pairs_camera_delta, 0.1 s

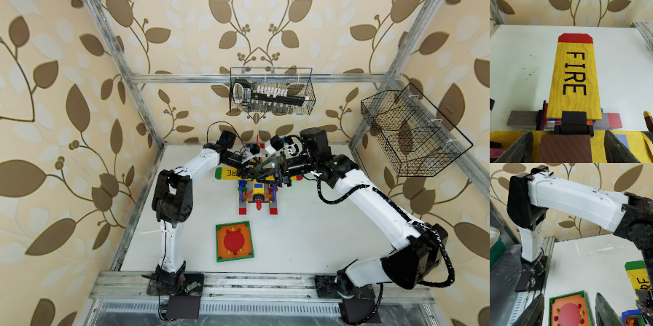R 46 34 627, -96 21 19, 2 -61 79, 44. L 59 28 860, 88 33 33, -3 74 -67, 62. Camera 871, -2 -64 -77

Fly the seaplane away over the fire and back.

R: grip=-1 | L: position x=-3 y=-7 z=+1 rotation rx=+1.4 ry=-0.9 rz=-0.3 grip=-1
